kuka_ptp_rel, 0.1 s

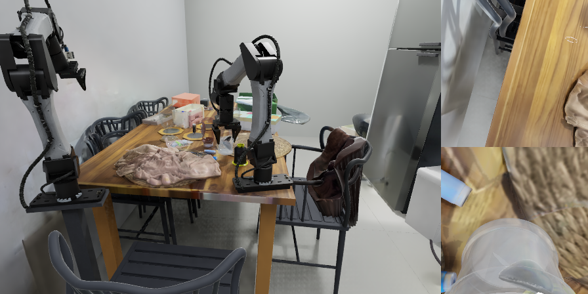R joints 17 91 61 -59 0 7, 260 -228 78, 1 1 -100, 18 -98 0, 68. L joints 12 76 98 -85 6 10, 271 347 314, 46 -1 -89, 0 -100 2, 93. Camera -727 -57 451, 92 -14 -37, -15 -99 0

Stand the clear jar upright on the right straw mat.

R: PTP_REL {A1 0.06, A2 0.03, A3 0.03, A4 -0.01, A5 0.00, A6 0.06}
R: GRIP(65.8)
